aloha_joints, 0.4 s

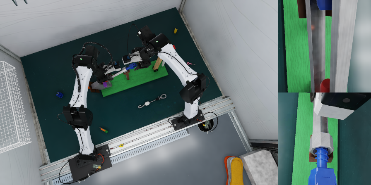R joints 17 111 112 -73 -32 -71, 378 -93 215, 8 58 -81, 99 2 12, 61. L joints -24 130 127 -84 26 67, 379 54 139, -14 -42 -90, -99 6 13, 29. Camera 9 12 1093, 23 -8 -97, -34 -94 0
[-0.423, 2.271, 2.213, -1.470, 0.459, 1.174, 0.31, 0.298, 1.945, 1.950, -1.280, -0.556, -1.245, 0.67]

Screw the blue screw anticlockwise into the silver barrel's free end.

[-0.424, 2.270, 2.205, -1.459, 0.454, 1.175, 0.00, 0.267, 1.983, 1.946, -1.307, -0.593, -1.284, 0.68]
